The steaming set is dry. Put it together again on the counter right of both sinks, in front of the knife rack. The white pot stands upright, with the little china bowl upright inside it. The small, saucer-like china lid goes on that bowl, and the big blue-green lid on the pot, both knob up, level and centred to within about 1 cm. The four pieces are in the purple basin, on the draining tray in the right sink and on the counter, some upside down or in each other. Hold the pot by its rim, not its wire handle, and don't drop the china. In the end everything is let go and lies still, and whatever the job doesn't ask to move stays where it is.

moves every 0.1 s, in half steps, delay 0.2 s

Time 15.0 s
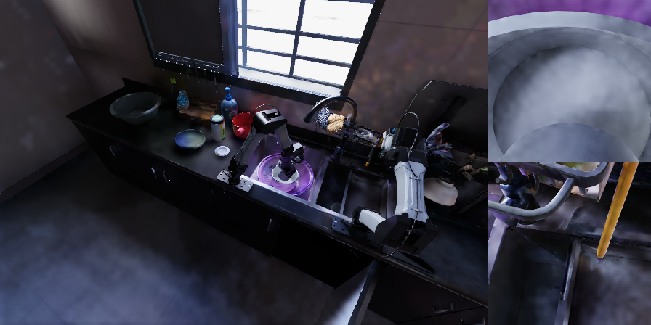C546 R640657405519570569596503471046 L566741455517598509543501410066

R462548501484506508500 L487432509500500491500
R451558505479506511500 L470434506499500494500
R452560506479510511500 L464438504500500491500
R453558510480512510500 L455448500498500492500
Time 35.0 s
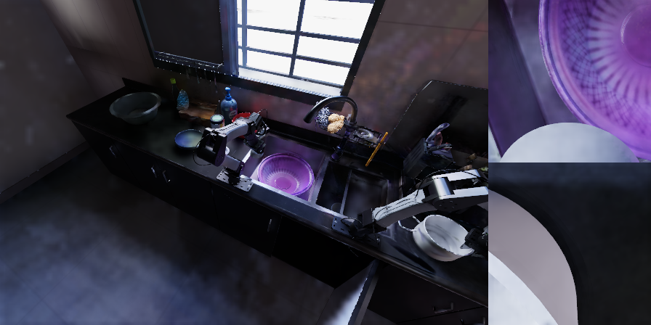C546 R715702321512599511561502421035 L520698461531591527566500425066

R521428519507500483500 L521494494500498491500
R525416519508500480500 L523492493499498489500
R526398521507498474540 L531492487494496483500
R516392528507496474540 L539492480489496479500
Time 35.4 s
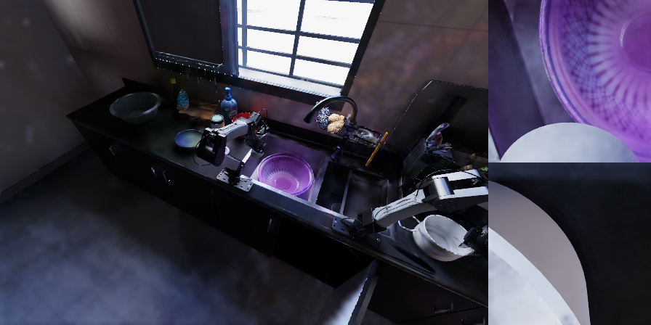C546 R714700322510599514561505421035 L521697462533590529568498427066

R495400543513494476535 L550490475487496473500
R483412555516490479518 L554488469483496470500
R471426571520486477509 L555486466481496467500
R461444582522482478500 L555486463479496466500
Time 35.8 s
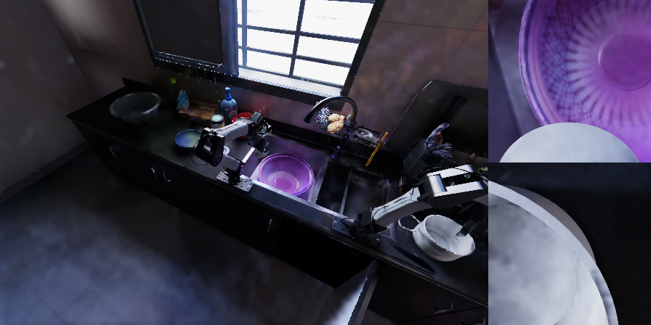C546 R713691325515598517561504421088 L526695460541587527569490428066

R454454588525482479500 L555484461477496467500
R455454585527482478500 L554484460475496468500
R454454583528482475500 L554482460475496468500
R456454582528482475500 L552482461475496468500
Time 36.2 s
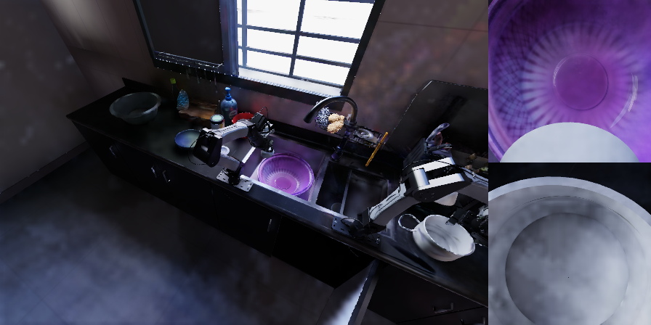C546 R703685336519594528567508426092 L536692457556580522568471432066

R455456585528480475500 L549480460475498468500
R455458585530480476500 L549480460473498469500
R453458584530480476500 L546478459471500470500
R453458584530480476500 L544476458471500470500
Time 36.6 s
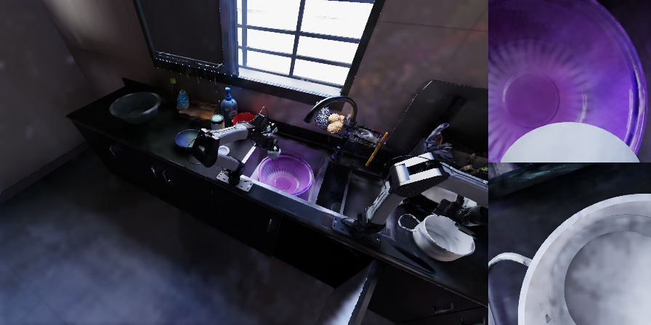C546 R694682346524589539573511432092 L544688453568571517563455437066

R449458586531480478500 L541474457471500470500
R449460586534482479500 L541472457472502471500
R446460585534482479500 L538470459470502472500
R446458585535482480500 L536470460469504473500
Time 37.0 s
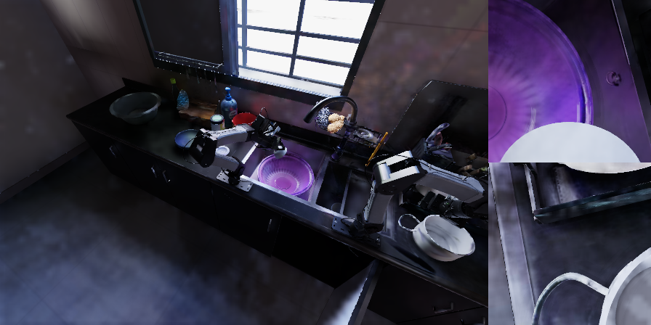C546 R685678357527581552579512439092 L551683449579560512555438443066

R446456585535482480500 L533468459469504473500
R446458583536482482500 L531466455469506473500
R445458581537480484500 L527466455470508475500
R445458579538480486500 L525464456470508475500
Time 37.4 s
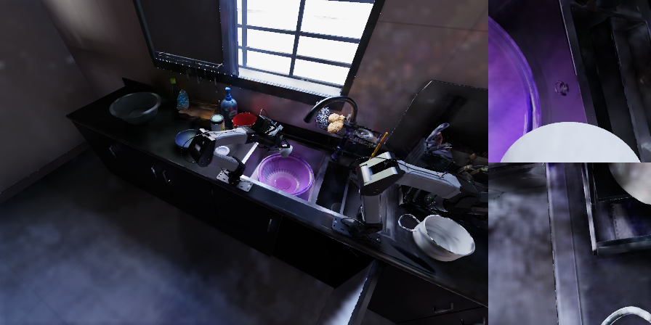C546 R676675368528572564585513448092 L556677445588548506544424451066

R442458576537480488500 L521462458470508475500
R439460575538480490500 L519460457468510476500
R436460572537478493500 L517458458469510478500
R430462571537476497500 L517458458469512478500
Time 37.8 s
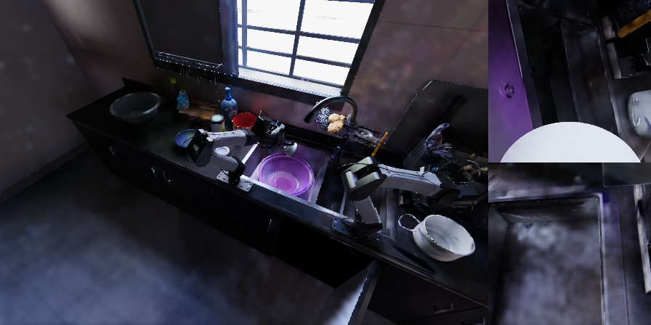C546 R668673377525562574590513458092 L560671442594535500532415459066

R428462567536474500500 L513456460469512478500
R425464564535472503500 L512456461468512480500
R420466560534470505500 L509456460466512481500
R416466556533468508500 L507454461468514480500
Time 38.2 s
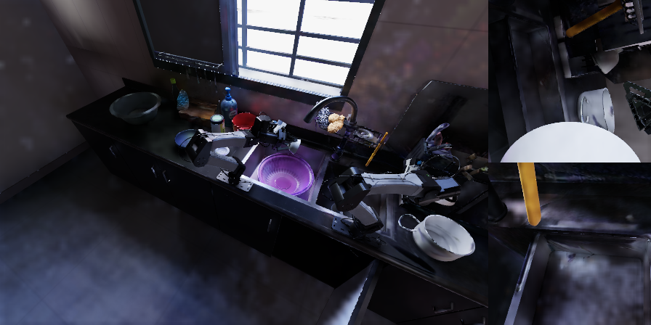C546 R657669388516549586596513475092 L563662437598519493517406471066

R413466550531466513500 L504456464467514483500
R411466545530464516500 L503458465467514483500
R408466539527462518500 L502460468468514485500
R404466537525460519500 L501462470466514486500
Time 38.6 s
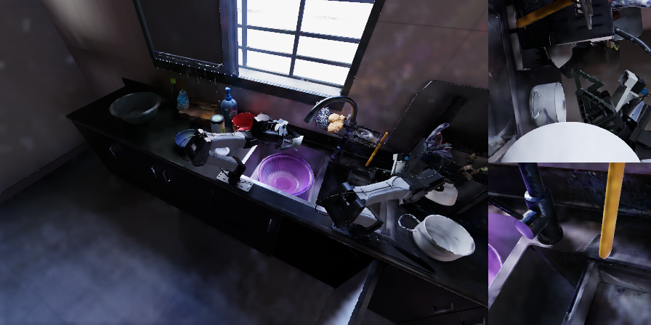C546 R645666397500538593599514495092 L564653434599505487503401484066

R404466532523458520500 L500464473469514487500
R403468526520458521500 L498468474470514488500
R408468522515458521500 L498476479474514493500
R409466519513458522500 L500482482477512494500
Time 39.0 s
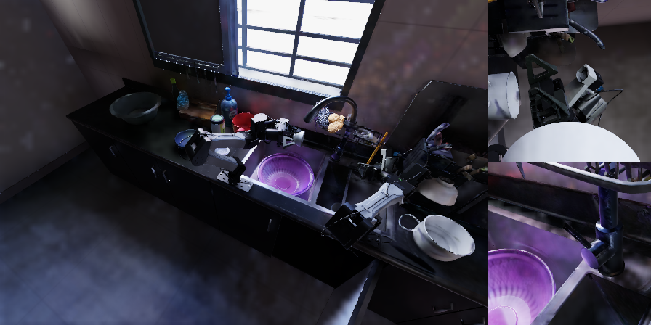C546 R632662403478526594597514519092 L564644431598491482490401497066

R412468517511460521500 L502494486484508499500
R416470515506460521500 L501504488489506501500
R420470513507460519500 L502506490495504503500
R422468514506462517500 L503506492
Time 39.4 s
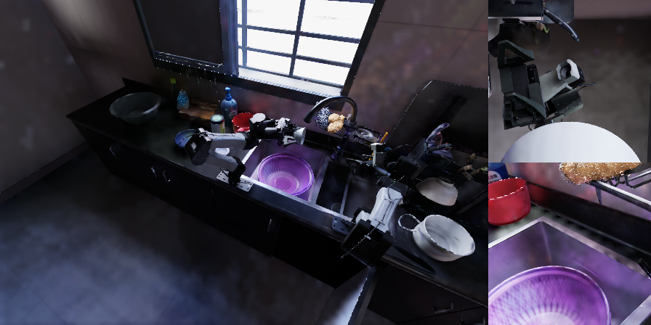C546 R620658407457517589590515541092 L564641430597486480487401505066

R421472513505462515500 L503504492
R422470514506462513500 L503504492
R425470515508464512500 L503502492
R425470515507466510500 L503502492
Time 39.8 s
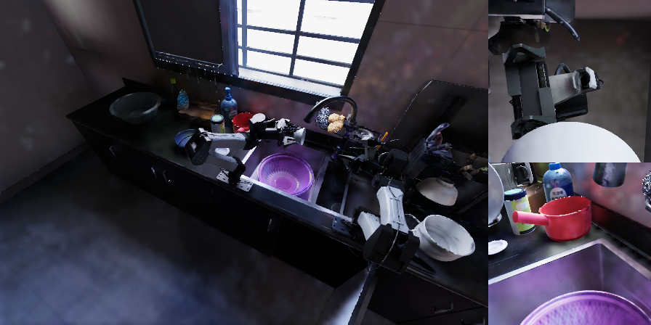C546 R605651411434506575575512565092 L564642429597486480487401507066

R424466513511466508500 L503504492
R424460513514468506500 L503502492
R450466507510480506500 L503504492
R452468511509482504500 L503504492
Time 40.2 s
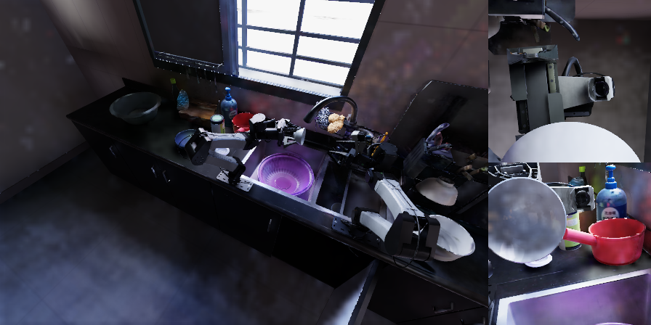C546 R592647414420498559559507580092 L564642429597486480487401507066

R450464512515484504500 L503504492
R454466512513486503500 L503502492
R462466513513490503500 L503504492
R466460513513492503500 L502502495
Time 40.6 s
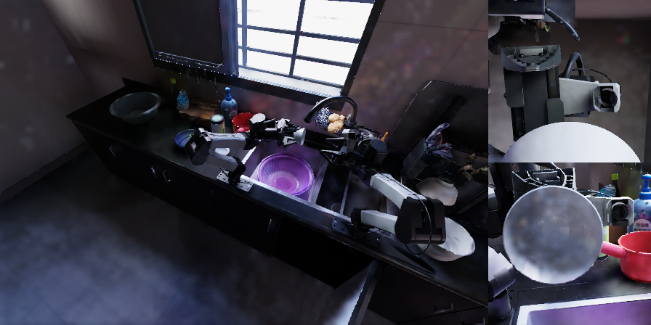C546 R584648416414497551551506586092 L564642429597486479487401507066

R466456513514494502500 L502502495
R471458510514496502500 L502504495
R481458507514496502500 L502502495
R484460508514498502500 L501504497
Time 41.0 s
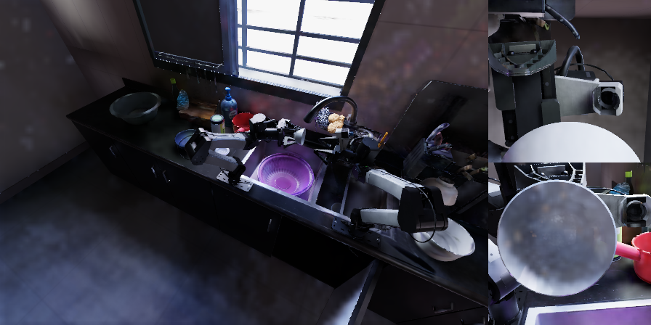C546 R579649418412497548547506588092 L564642429597486479487401507066

R483460506514498502500 L500504496
R481460507514500502500 L501504497
R482460509514500502500 L501502497
R482458509514500502500 L501502497
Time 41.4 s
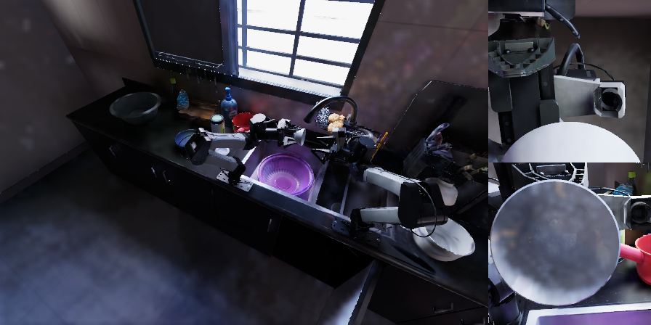C546 R577649420412497547547506588092 L564642429597486479487401507066

R487458506514500502500
R492456502514500502500 L501502497
R496456500514500502500
R495456498514498502500
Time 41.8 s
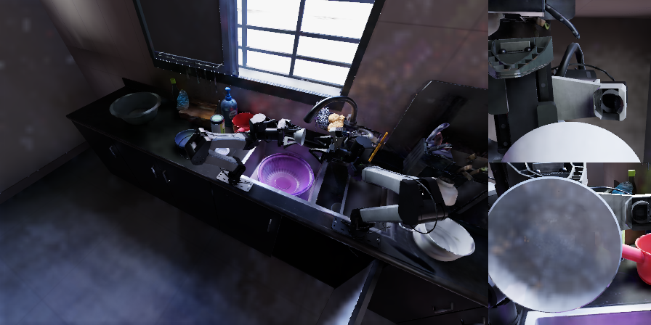C546 R575650421412497547547506588092 L564642429597486479488401507066

R495456498514498502500
R495456498514498502500
R495456498514498502500
R494456496514498502500
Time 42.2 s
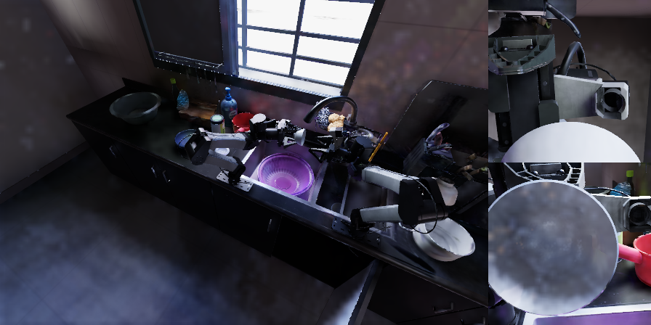C546 R576650421412497548547506588092 L564642428597487478488401507066

R494456496513498503500
R494464496510498502500
R496470496510498502500
R496470496510498502500
R496472496508498503500
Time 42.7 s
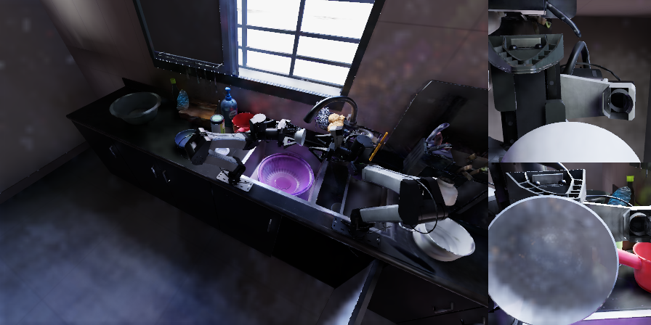C546 R575648421412496547547504588092 L564642428597487478488401507066

R496472496508498503500
R496474496507498501500
R496474497507498501500
R496474497507498501500
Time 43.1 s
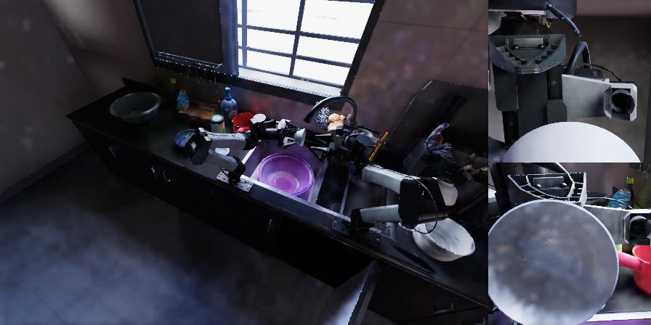C546 R575648421412495547547504588092 L564642428597487478488401507066

R496474496507498501500
R496476496507498501500
R496476496507498501500
R496476496507498501500
R496476496507498501500
R496474496507498501500
R496478497505498502500
R498484496
R498488496
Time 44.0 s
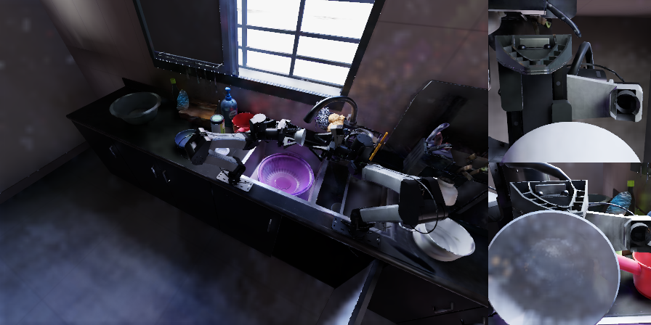C546 R575646422412494547547502588092 L564642428597487478488401507066

R498490496
R498488496
R498490496
R498488496
R498490496
R498488496
R498490496
R498488496
R498488496
R485480496505500502500
R471472496506498504500
R462470504506500504500
R463476512
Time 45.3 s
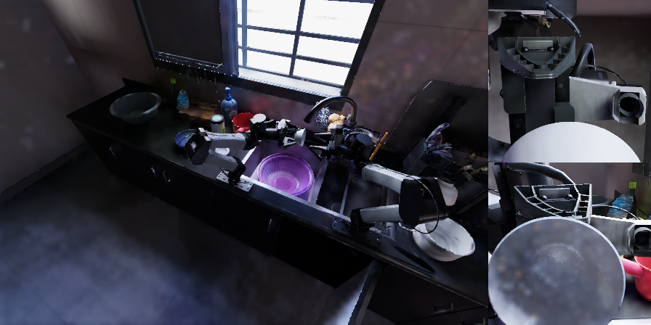C546 R572644421411494545545502589092 L564642428597487478488401507066

R475486517
R480490519501506502500
R481490516
R480490514
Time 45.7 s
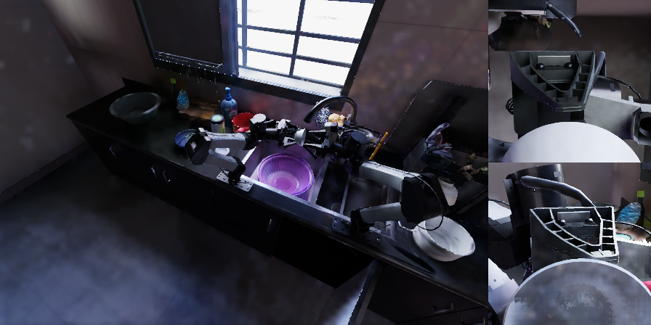C546 R567642422411492545545501589092 L564642428597487478488401507066

R488490513
R488492513
R487492511
R489490510
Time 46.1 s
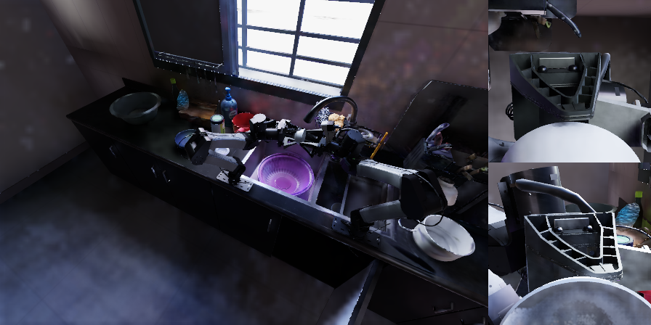C546 R564642423411492546546501589092 L564642428597487478488401507066

R495490507
R498492505
R498500505
R499506507499502498500
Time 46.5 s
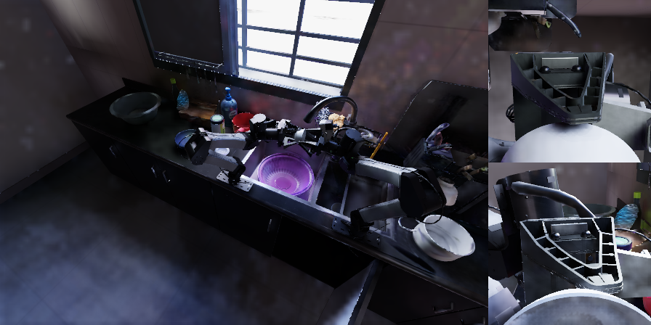C546 R563641424412492546546501589092 L564642428597487478488401507066

R499506507
R498504505
R498502505
hold
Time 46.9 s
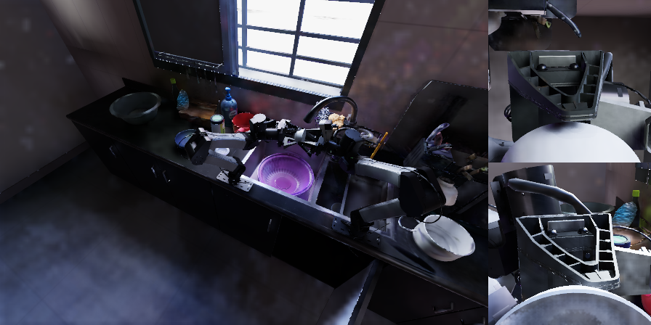C546 R563642425412493546546501589092 L564642428597487478488401507066

hold
hold
hold
hold
R500496500
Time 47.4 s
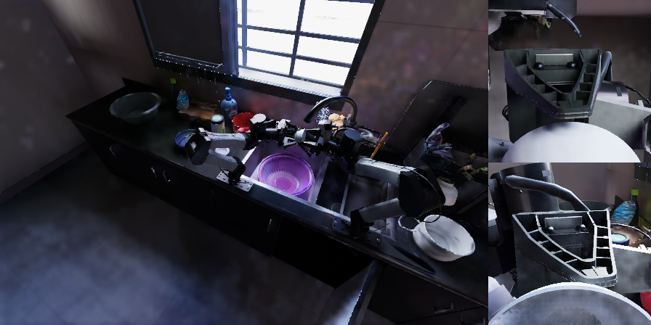C546 R563643425412493547547501588092 L564642428597487478488401507066

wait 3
R500498500500500500494
R500498500500500500494
R500498500500500500488
R500500500500500500488
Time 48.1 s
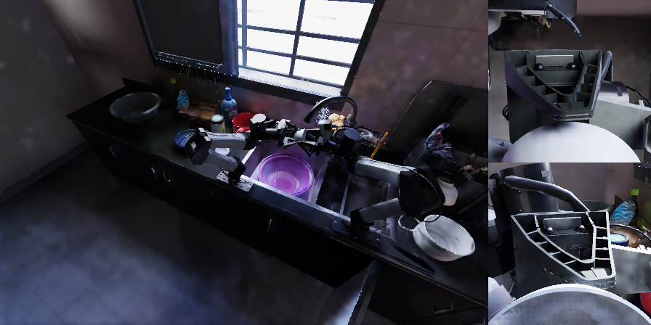C546 R563642425412493547547501588086 L564642428597487478488401507066

R500500500500500500488
R502500499500500500488
R503500501500500500494
R503500501500500500494
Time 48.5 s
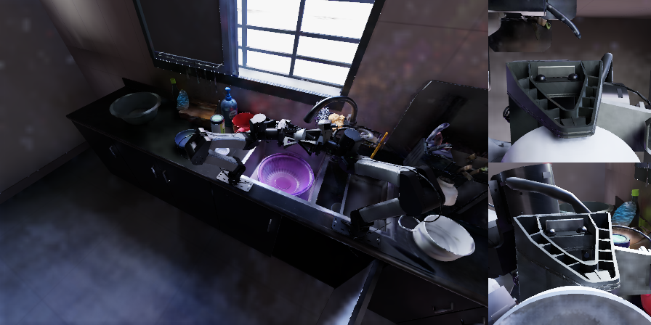C546 R563642425412493547547501588077 L564642429597487479488401507066

R502500499500500500494 L500500500500502500527
R502500499500500500504 L500500500500502500527
L500500500500500500514
hold
